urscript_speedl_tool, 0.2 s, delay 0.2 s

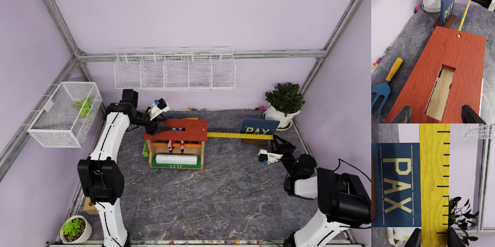R 397 728 497, -24 1 97, 1 -100 2, 27. L -98 640 527, 78 57 25, 30 1 -95, 52. Camera 872, -1 77 64, 100 2 0

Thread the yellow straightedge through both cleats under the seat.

speedl(in_tool([0.000, 0.002, 0.003, 0.00, 0.02, 0.00]), a=5) # right
rq_move(222) # right
speedl(in_tool([0.000, 0.000, 0.000, 0.00, 0.00, 0.00]), a=5) # left
rq_move(106) # left
